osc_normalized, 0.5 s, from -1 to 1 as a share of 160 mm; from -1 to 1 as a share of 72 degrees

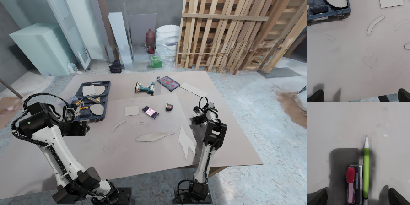R 519 -397 -9, 34 15 -93, 37 -93 -1, 80. L 253 384 334, 48 -1 -88, -2 -100 0, 94. Camera -60 -2 872, 68 -1 -74, -1 -100 0

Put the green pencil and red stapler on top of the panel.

[-0.003, 0.001, -0.053, 0.000, 0.000, 0.000, -0.71, 0.000, 0.000, 0.000, 0.000, 0.000, 0.000, -1.00]
